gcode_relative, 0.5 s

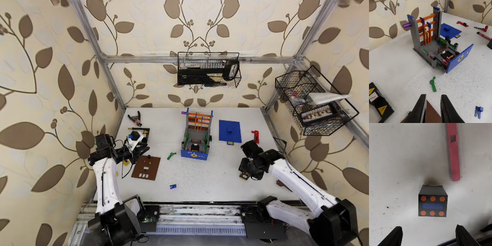R 186 -256 104, 21 -9 -97, -46 -89 -2, 61. L 247 265 242, 57 -70 -43, -78 -63 0, 20. Camera -127 70 889, 63 1 -78, 1 -100 -1

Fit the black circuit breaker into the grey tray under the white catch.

T1 G91 G1 X3.4 Y-1.6 Z-12.7 A0.2 B-0.1 C-0.1 S62.5
T2 G91 G1 X0.0 Y0.0 Z0.0 A0.0 B0.0 C0.0 S20.3
